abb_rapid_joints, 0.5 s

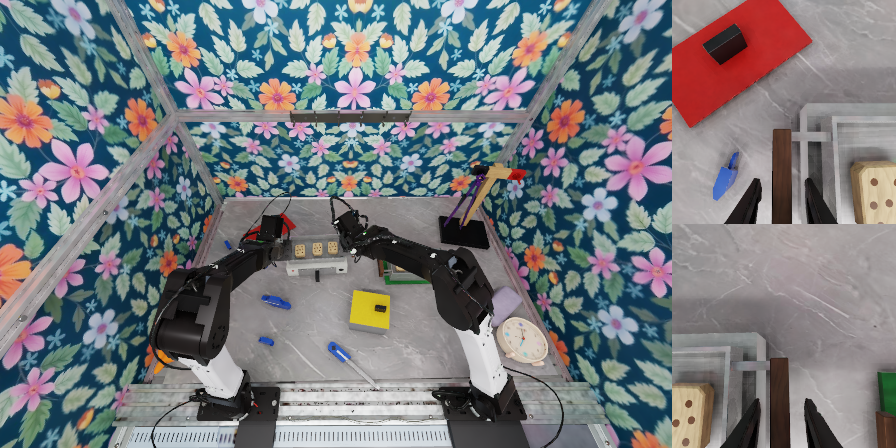R joints 41 127 101 -33 21 33, 450 4 83, 58 4 -81, 5 -100 -1, 31. L joints -9 100 61 -16 -6 -10, 430 256 79, 57 3 -82, 4 -100 0, 33. Camera -44 63 804, 63 0 -77, 0 -100 0
T_ROB_R: MoveAbsJ [41.0,126.5,101.2,-33.3,20.9,32.8], vmax, fine, tool0;
T_ROB_R: g_MoveTo 31.0;
T_ROB_L: MoveAbsJ [-9.4,100.1,60.9,-15.8,-6.0,-9.9], vmax, fine, tool0;
T_ROB_L: g_MoveTo 33.0;

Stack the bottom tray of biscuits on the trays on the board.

T_ROB_R: MoveAbsJ [41.5,126.4,100.1,-32.9,20.9,32.8], vmax, fine, tool0;
T_ROB_R: g_MoveTo 30.6;
T_ROB_L: g_MoveTo 32.0;
